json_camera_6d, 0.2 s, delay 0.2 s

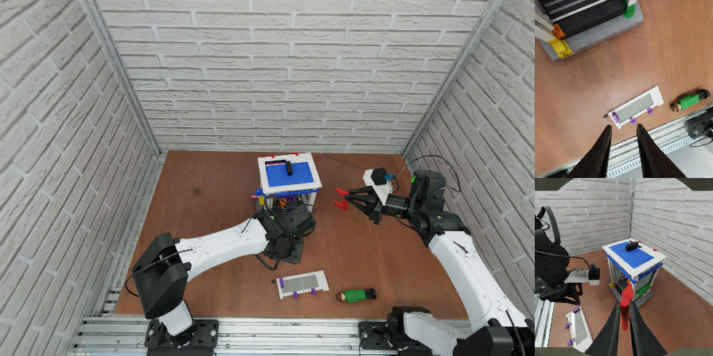R 230 50 730, -84 -18 51, 47 -69 54, 11. L 64 232 796, 23 48 85, 94 11 -31, 31. Camera 897, 1 -62 -78
{"right": {"position": [0.230, 0.050, 0.730], "rotation": [-0.256, -0.699, -0.668, 0.474, -0.693, 0.544], "gripper": 0.011}, "left": {"position": [0.064, 0.232, 0.796], "rotation": [0.247, -0.870, 0.428, 0.942, 0.113, -0.315], "gripper": 0.031}}

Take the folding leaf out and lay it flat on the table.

{"right": {"position": [0.206, 0.048, 0.717], "rotation": [-0.167, -0.669, -0.724, 0.550, -0.673, 0.495], "gripper": 0.000}, "left": {"position": [0.092, 0.201, 0.786], "rotation": [0.308, -0.947, 0.084, 0.881, 0.251, -0.401], "gripper": 0.030}}
